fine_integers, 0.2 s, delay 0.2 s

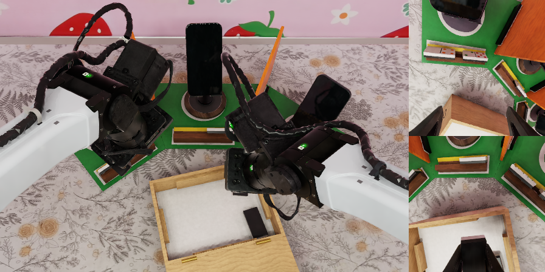R 330 -54 116, 39 24 -89, 5 -97 -24, 27. L 383 121 135, 33 -3 -94, 70 -66 27, 76. Camera 6 7 759, 53 0 -85, 0 -100 0
33039,-5449,11550,-28316,1,-5832,2680,38315,12069,13468,26804,12055,4414,7600

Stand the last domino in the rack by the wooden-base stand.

34727,-3280,14045,-24405,2241,-7979,1608,36328,6019,16449,24226,12302,231,7646
